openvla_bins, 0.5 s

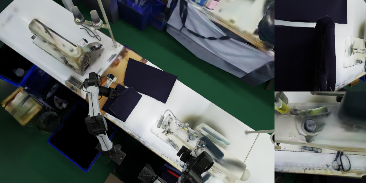R 296 336 1039, 21 -16 96, 85 51 -10, 95. L -136 16 1254, 72 19 67, 64 18 -75, 9. Camera 1389, 0 -24 -97

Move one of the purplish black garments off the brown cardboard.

128 128 128 128 128 128 255 96 116 171 142 133 136 0
